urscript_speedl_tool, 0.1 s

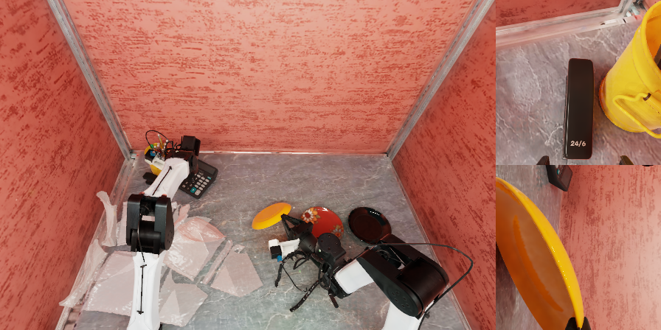R 131 758 426, -56 9 82, -6 -100 7, 3. L -296 781 615, -65 68 34, 34 -14 93, 44. Camera 870, 1 76 65, 100 -2 0

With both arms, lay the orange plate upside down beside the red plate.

speedl(in_tool([0.000, 0.000, 0.000, 0.00, 0.00, 0.00]), a=5) # right
rq_move(255) # right
speedl(in_tool([-0.003, 0.004, 0.022, 0.00, 0.00, 0.00]), a=5) # left
rq_move(134) # left
